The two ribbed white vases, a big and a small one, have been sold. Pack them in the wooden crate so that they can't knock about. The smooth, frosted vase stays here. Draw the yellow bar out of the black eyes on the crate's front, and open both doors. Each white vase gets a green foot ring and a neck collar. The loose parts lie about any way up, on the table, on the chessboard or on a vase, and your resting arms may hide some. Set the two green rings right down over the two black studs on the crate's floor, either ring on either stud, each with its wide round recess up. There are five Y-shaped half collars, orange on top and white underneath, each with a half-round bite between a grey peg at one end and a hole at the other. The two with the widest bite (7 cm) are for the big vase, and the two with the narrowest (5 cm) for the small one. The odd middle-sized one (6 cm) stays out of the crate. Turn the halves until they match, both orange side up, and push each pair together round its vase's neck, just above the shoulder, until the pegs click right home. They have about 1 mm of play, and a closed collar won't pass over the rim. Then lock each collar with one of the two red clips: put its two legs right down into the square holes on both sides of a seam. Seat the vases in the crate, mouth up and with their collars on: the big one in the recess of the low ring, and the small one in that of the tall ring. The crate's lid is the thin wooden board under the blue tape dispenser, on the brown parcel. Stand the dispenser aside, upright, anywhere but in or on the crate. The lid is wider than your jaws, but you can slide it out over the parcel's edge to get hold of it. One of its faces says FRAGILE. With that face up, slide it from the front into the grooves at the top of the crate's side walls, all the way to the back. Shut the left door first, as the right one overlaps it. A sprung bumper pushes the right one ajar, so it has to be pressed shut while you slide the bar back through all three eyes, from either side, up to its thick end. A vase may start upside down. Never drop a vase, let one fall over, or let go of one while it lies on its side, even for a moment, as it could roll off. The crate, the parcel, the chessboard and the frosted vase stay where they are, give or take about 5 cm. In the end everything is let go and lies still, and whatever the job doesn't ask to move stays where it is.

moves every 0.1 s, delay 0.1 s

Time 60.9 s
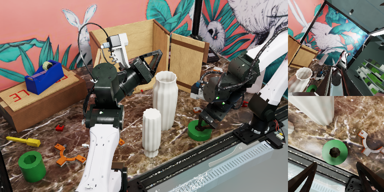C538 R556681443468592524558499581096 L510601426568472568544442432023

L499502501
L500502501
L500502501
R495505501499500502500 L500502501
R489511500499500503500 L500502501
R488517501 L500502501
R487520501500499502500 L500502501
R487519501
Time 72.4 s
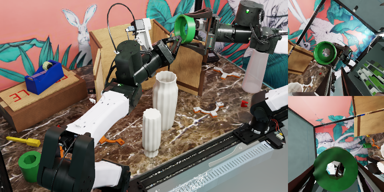C538 R531602462400492503491598480088 L525599443569477569545439435023

R504483495500499509490 L502483497505499498500
R505481497501499509490 L501482496506499498500
R505482497501499508490 L499481495506499498500
R505482497502499507490 L499481495506499498500
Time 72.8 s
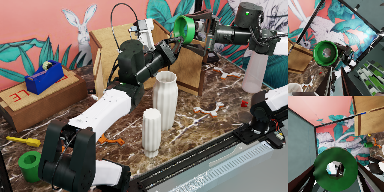C538 R531602461401490503490597479088 L526601444569478569545438436023

R505482497502499507490 L499481495506499498500
R505482497502499507490 L499482495506499498500
R505482497502499507490 L499483495506499498500
R505482497502499507490 L499483495506500499500
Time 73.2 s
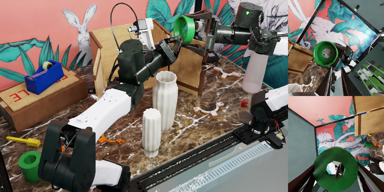C538 R531602461401490503490597479088 L526600444568478569545438436023

R505483497502499507490 L499483494506500499500
R505484497502500507490 L499483495506500499500
R504487498501500505490 L500483494506500499500
R503491498501500504490 L500483494506500499500
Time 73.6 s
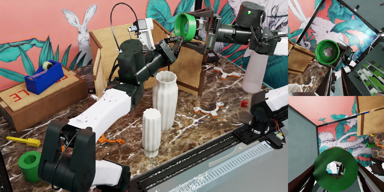C538 R531599461401487503486597480088 L526600444568478570545438436023

R501493498 L500483494506500499500
R501494498 L499483495506500499500
R501494498 L499483495506500499500
R501495498 L500485495505500499500
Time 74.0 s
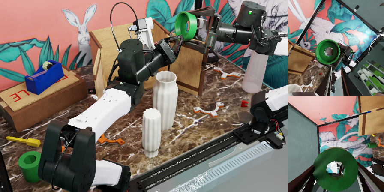C538 R532599461401485503485597480088 L526599444568477569545438435023

R501495498 L500489495504500499500
R501495498 L500490496504500499500
R501496498 L500490496504500499500
R501496498 L500490496504500499500
R501496498 L500490496504500499500
R501496498 L500490496503500499500
R501496498 L500491496503500499500
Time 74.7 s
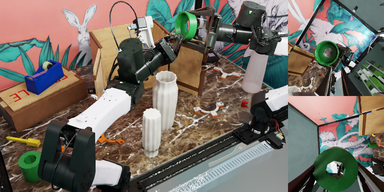C538 R532598461401485503485597480088 L526598444568476569545439435023

R501496499 L500491496
R501497500 L500492497
L499492497
L499492497
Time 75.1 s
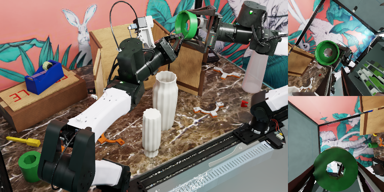C538 R532598460401484502484597480088 L526598444568476569545439434023

L499492497
L499492497
L499492497
L499492497
L499493497
L499494497
L499496498
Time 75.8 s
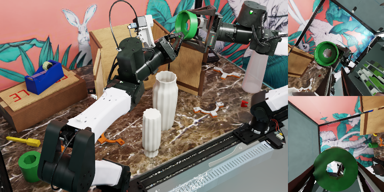C538 R532598460401484502484597480088 L526597443568475568544440433023

L500498499
hold
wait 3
L503495506501499499500
L506491511502497498500
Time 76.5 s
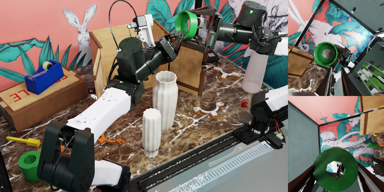C538 R532598460401484502484597480088 L526596443568474568544440433023

L512491517502498498500
L514493520
L510499517
L508500514
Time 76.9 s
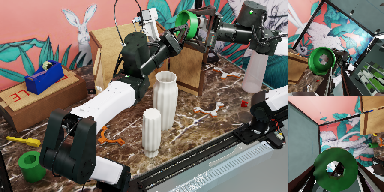C538 R532598460401484502484597480088 L530593447567471568544441432023

L507496510
L509494511500499500500
L510498512
L509502510
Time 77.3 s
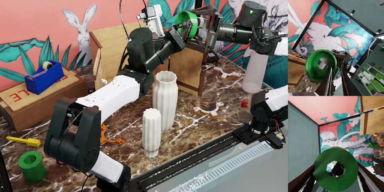C538 R532598460401484502484597480088 L533591450567471569544441432023

L507504509
L506505509
L505504509
L505503508
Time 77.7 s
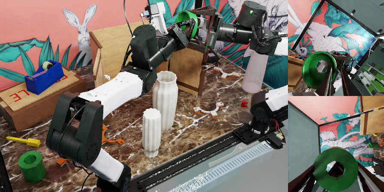C538 R532598460401484502484597480088 L535591452566471569545441433023

L506503507
L506502506499501501500
L505504505
L504504504
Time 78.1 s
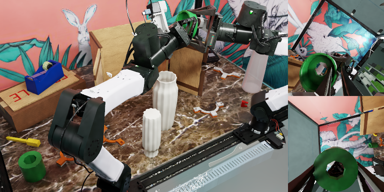C538 R532598460401484502484597480088 L536590454566471569545441433023

L503505503
L503505503
L503505503
L503505503
L503505503
L503506503
L503506503
L503505503
L502504502
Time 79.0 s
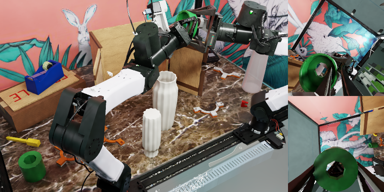C538 R532598460401484502484597480088 L536590454566471569545441433023

L502504502
L502504502
L502504502
L502504502
L502503501
L501503501
L501503501
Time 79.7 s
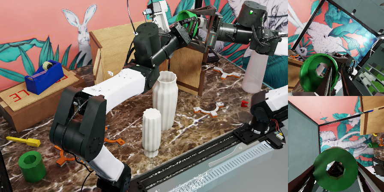C538 R532598460401484502484597480088 L536590455566472569545441433023

L501503501
L501503501
L501503501
L501503500
L501503500
L501502500
L501503500
L501503500
L501503500499501500477
L501503500499501500477
L501502499499501500488
R500498503503502500490 L500503501496501498490
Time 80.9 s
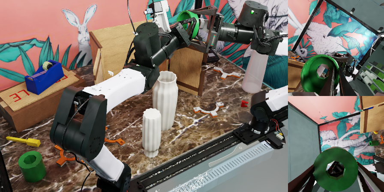C538 R532597459401484501484596477088 L537590454567471568546444431011

R499498503504502501490 L500503501495501497491
R499498503504502501490 L500503501495501497491
R499500501503501500514 L500503501495501497491
R499502500503500499510 L500503501495501497491
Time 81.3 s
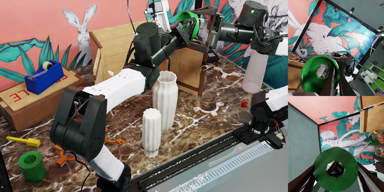C538 R532597459401484500484596477088 L537590454567471568547445431009

R505509497502498496508 L500504501494501497493
R511518493499494493500 L500504501496501498493
R521519493498495493500 L500503500497500499493
R526519492498495494500 L500502500
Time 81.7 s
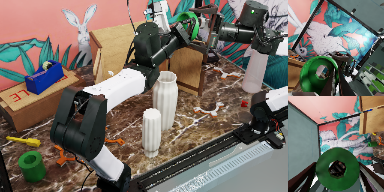C538 R534598460401485501485597480097 L537591455567472569545442432008

R525518491497495495500 L500503500
R517518493497495495500 L498504502
R511520495496495495500 L498503502
R504527498494496492500 L497502501
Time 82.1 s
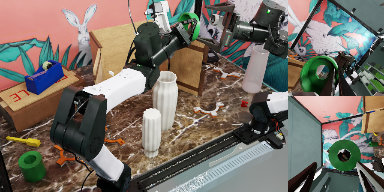C538 R544595459402480501480597484097 L537591454568472568544441432008

R505527498494496492500 L498501501
R505524497494497493500 L497501501
R503524498493497493500 L498500501
R500522498493497494500 L497500501
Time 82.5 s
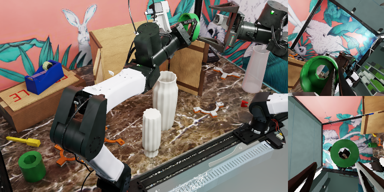C538 R548595459402479503479597486097 L537591454568473568544441432008

R497519500494498495500 L498500500
R495518500494498496500 L497500501
R495518500495497496500 L497500501
R495518500495497496500 L497500501
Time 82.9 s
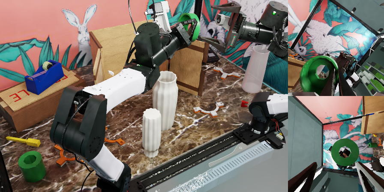C538 R548595460402479503479597485097 L537591454568473568544441432008

R496517499495497495500 L498500500
R496517499494497495500 L498500500
R495517499494497495500 L498500500
R495517499494497495500 L497500501
R496517498495497495500 L497500501
R496517498495497495500 L498500500
R496517499495497495500
R496517499495497495500
R496517498495497495500 L498500500
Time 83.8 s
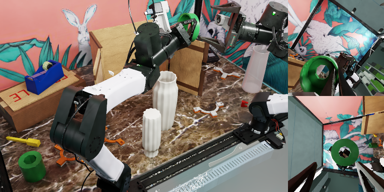C538 R548595460402479503478597485097 L537591455567473569545441433008

R495517498495497495500 L498500500
R495517498495497495500
R496517499495497495500
R496520500496499491500 L495506497498500504493
R497524501498500486500 L492512494496500507493
R497526501500501482500 L490517491495500511493
R498526502501502480500 L489520490495500513493
R501528504503503476500 L482528495493500518493
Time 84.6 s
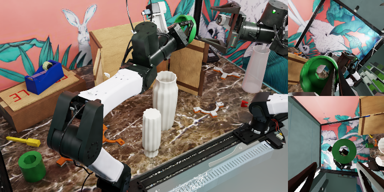C538 R549596460401484504484598488097 L534592453567478571548440436008

R504532506504503471500 L475536500492500522493
R505532506504502472500 L475538506492499521493
R505533503503499475500 L480534508492501519493
R503536499501497477500 L486529509493502516493
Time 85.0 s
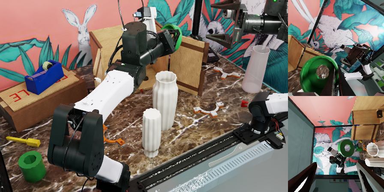C538 R551596463401502512502600500097 L524603455565498576563445445008

R503534497500496479500 L485524511495502515493
R505530499501496479500 L482524514495501516493
R508527503502498480500 L479526516495501517493
R508526505502498480500 L477525517495500517493
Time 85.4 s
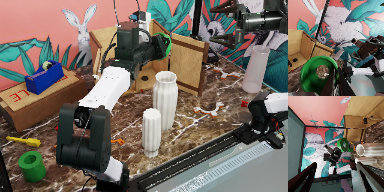C538 R553599465402515515516599505097 L518611460562511577571450450008

R508528505502497480500 L478526517495501517493
R509528505502496480500 L478527517494501517493
R510527505503497480500 L478527518494502517493
R510525503502496482500 L479526517494501516493
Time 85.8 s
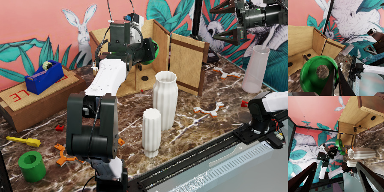C538 R556602470407528522532594513097 L509620466556527578580458457008

R509524501501495483500 L481525515495501515493
R509523503501496485500 L482524515495500514493
R509523503500496485500 L480523516495499514493
R510523504500497485500 L480523517495498514493
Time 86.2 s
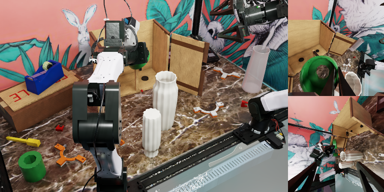C538 R559604475412539526545587522097 L502628472550541576586466461008

R511521505501497485500 L481524517495499514493
R512522506501498485500 L482525516494499513493
R513522508501499484500 L481526517494499513493
R514523509502499484500 L481530518493499514493
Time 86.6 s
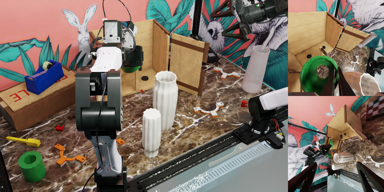C538 R562606479418548531556578528097 L497637477543552574590475465008

R515522511502499483500 L481533520492500514493
R516522511502499483500 L480537521491500515493
R512519505499498487500 L485526515493500511493
R513520505499498486500 L488528514493500511493
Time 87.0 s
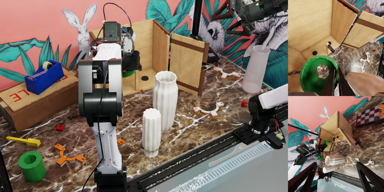C538 R566609485426556538567566534097 L492648483535563569593483468008

R514520506500498485500 L491529516492501511493
R517520510501499484500 L492535520491501512493
R519522513501500483500 L493541522490501512493
R521523513501500482500 L494543521490501511493
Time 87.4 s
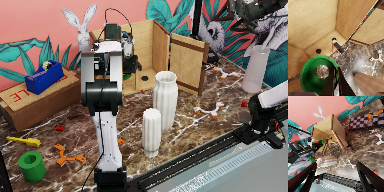C538 R570611491435562543576553538097 L488657488527572564595490471008

R520522511501499483500 L496537520491501510493
R522524515502500482500 L497533520493501509493
R524527520502500480500 L498530520494501508493
R520526517501500483500 L499523515495501506493
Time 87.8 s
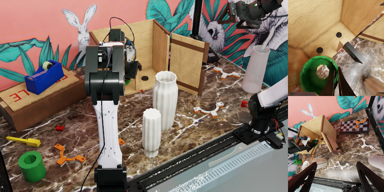C538 R577615498447568550584535541097 L486669495520580557596497472008

R523529518500501482500 L501520514496502505493
R525529516500502483500 L502516512496502504493
R523527513499502485500 L503513511497502503493
R521527507498502487500 L503510507498502502493
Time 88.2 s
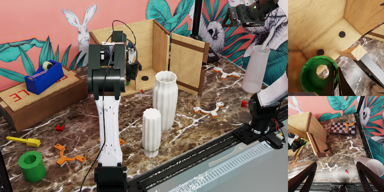C538 R584619505462573556590516540097 L486675500516582555596500472008

R519525503497502489500 L503508501498502501493
R517525500497503491500 L503506500
R515522498497503493500 L503506500
R510520495496502495500 L503505500
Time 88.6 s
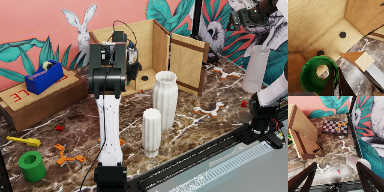C538 R590623509473575560592503538097 L486676501515583554596501471008

R507519494495502497500 L503505500
R505521494493502499500 L503506500
R504523493492502500500 L503506500
R503523492492502500500 L503505500
